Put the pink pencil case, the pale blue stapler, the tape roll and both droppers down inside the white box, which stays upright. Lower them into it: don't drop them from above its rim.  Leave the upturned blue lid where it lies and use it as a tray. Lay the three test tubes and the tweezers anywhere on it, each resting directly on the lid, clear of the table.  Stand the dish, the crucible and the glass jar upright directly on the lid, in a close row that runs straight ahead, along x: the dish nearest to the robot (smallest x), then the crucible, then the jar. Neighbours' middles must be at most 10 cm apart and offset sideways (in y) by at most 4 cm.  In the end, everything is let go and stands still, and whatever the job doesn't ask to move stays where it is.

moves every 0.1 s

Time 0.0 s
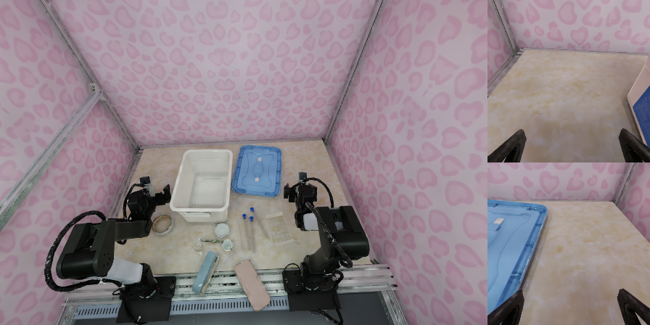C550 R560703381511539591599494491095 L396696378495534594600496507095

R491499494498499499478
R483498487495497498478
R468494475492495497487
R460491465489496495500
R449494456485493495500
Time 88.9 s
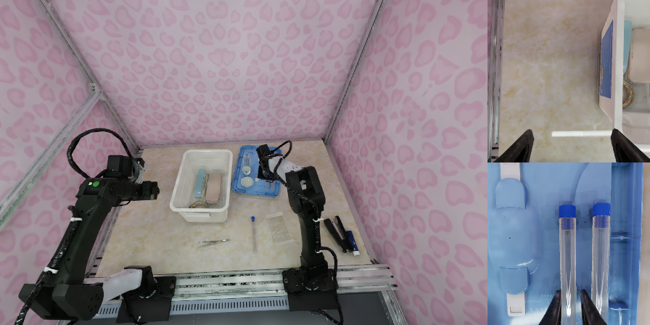C550 R527718401507593535599499484020 L405663350499588548600500502079

R482452471501482502500
R471444454503469503500
R460448438502460504500
R456460429503454503500
R456470427504452503500
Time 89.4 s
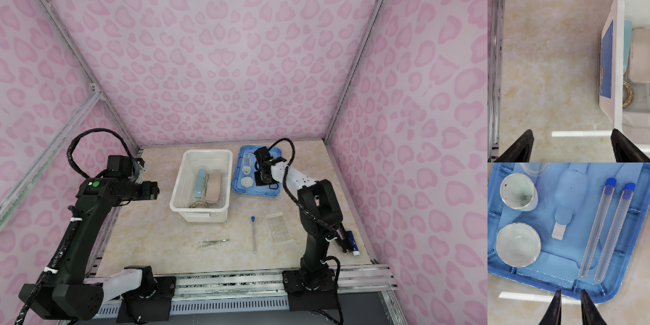C550 R519702384494593537599501515020 L405663350499588548600500502079

R458476428506452502500
R457475431510453503500
R456475435514454502500
R455476436516454502500
R454481438517455500500
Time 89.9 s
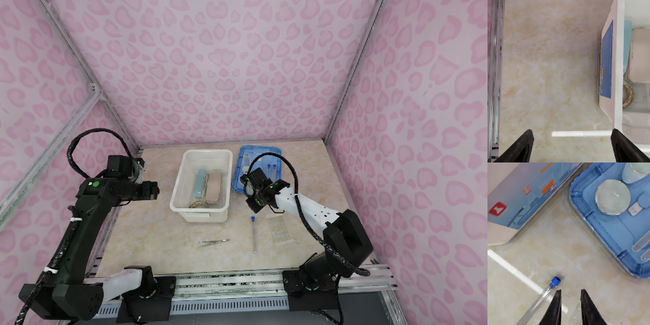C550 R504695352472589535571495570020 L405663350499588548600500502079

R453486440518456499500
R448496442518456496500
R445502446518456494500
R440514456513459492500
R438524465509462490500
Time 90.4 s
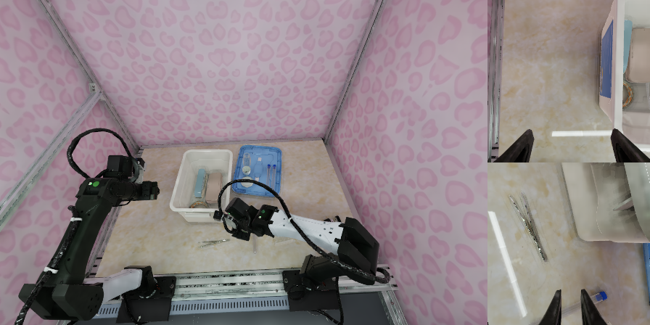C550 R484698326461588528520479596020 L405663350499588548600500502079

R443530478504469489500
R446523486503473492500
R456511494502481497500
R465507496501486499500
R478501497500491501500
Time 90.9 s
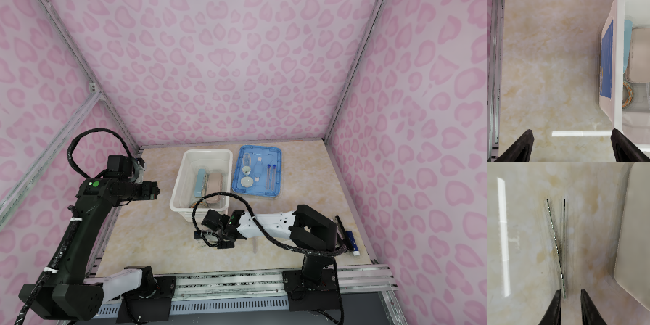C550 R470710322469593519492477597020 L405663350499588548600500502079

R485497497500494502500
R489494496500495503500
R490493496500496504500
R490493496500496504500
R490493496500496504500
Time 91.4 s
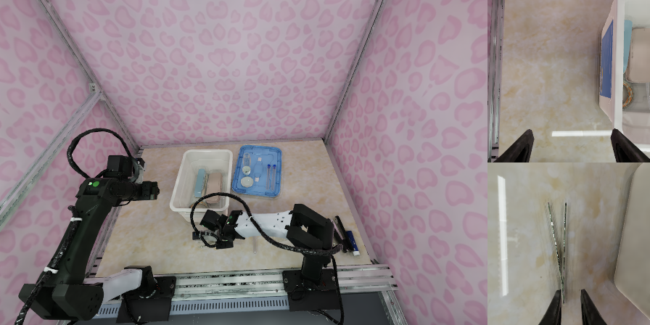C550 R469710321468593519490477597020 L405663350499588548600500502079

R491494496500496503500
R493494497500497503500
R496496499
R498498500
hold
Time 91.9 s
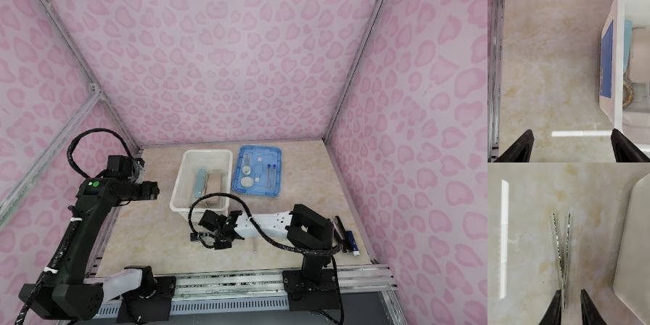C550 R467709321465592517487477596020 L405663350499588548600500502079

hold
hold
R499505500
R498510500
R496518500
R497526499
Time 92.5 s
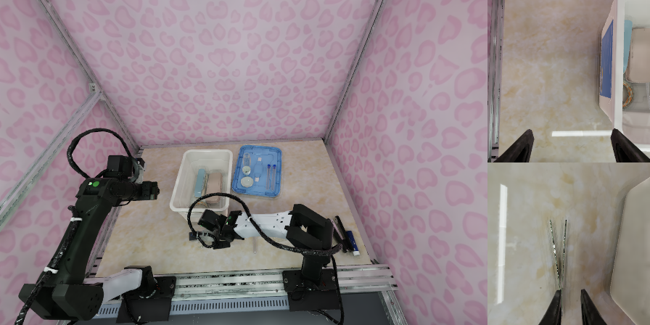C550 R464709321462591518487476596020 L405663350499588548600500502079

R498532497499501497500
R500533496499501496500
R502528497499502497500
R504523498499502497500
R507519499499503497500
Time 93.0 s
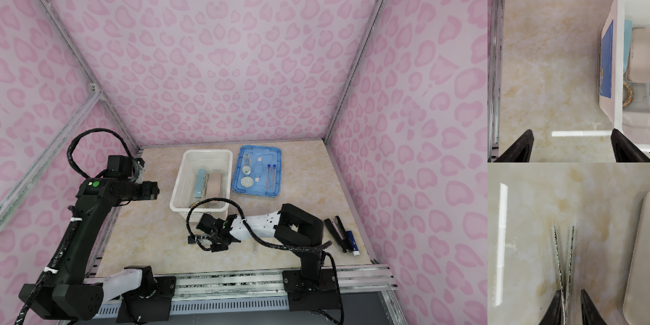C550 R462716321463591517486476596020 L405663350499588548600500502079

R507517499499503497500
R509516498499503497500
R510516498499502496500
R510515498499502496500
R509514498499502496500
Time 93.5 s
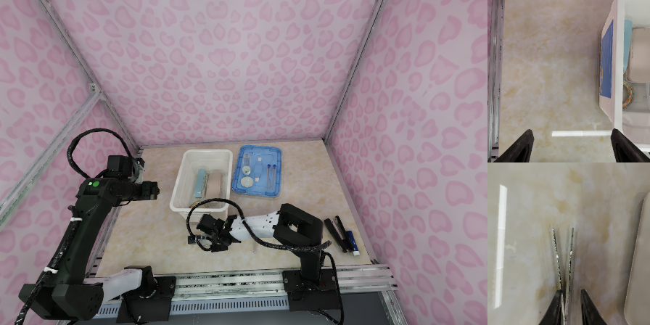C550 R462717321462591518487476596020 L405663350499588548600500502079

R509514498499502496500
R509513499499502496500
R506508499499502497500
R503503500
hold
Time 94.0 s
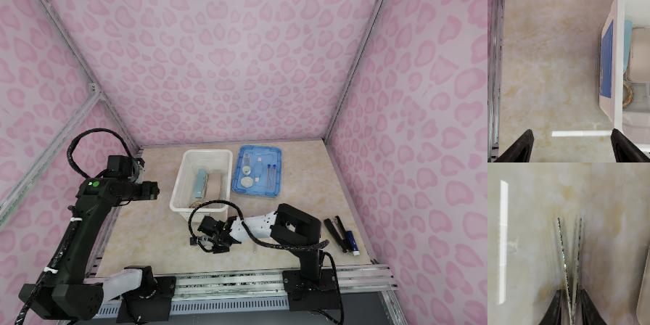C550 R464720320465592517487478597020 L405663350499588548600500502079

hold
hold
R501500500500500500479
R501500500500500500479
R501500500500500500493
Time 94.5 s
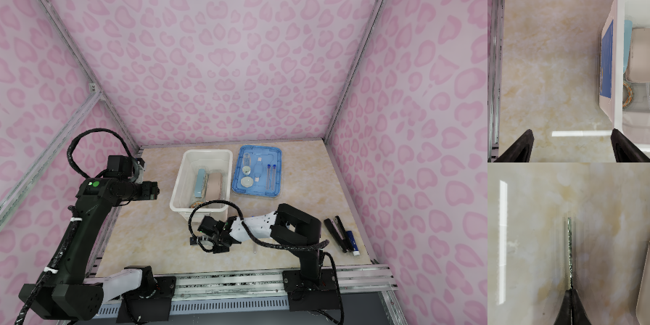C550 R464720320465592517488477597002 L405663350499588548600500502079

hold
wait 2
R501489500
R500478500
R510462500501503501498
R517446500502507503498
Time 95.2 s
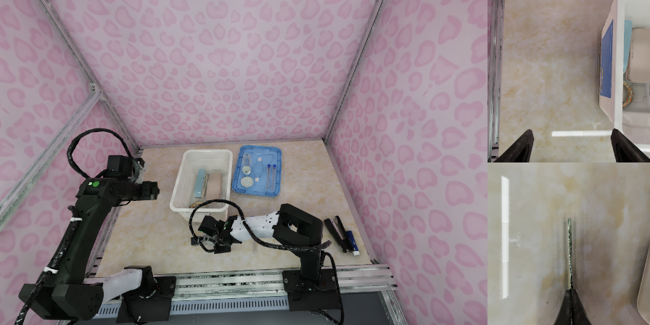C550 R466719319468593516488479597002 L405663350499588548600500502079

R535439501503514509498
R554446501502519512498
R574465503498523512498
R579478508495526512498
R574485524492531512498
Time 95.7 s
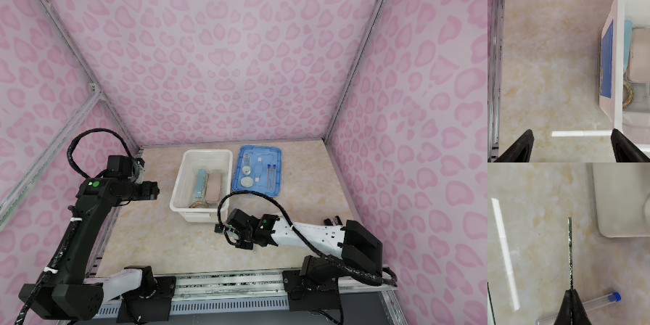C550 R488701320460588527513477596002 L405663350499588548600500502079

R567488534489535512498
R554493553487541509498
R545499565485544506498
R531501575486546503498
R520495584489547502498
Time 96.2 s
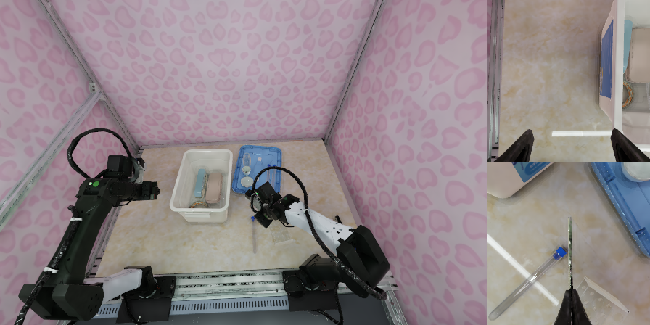C550 R514703346476592532570494571002 L405663350499588548600500502079

R511493589494547501498
R511494590496549498498
R511498588498549496498
R512500585499549495498
R510502577500544495498
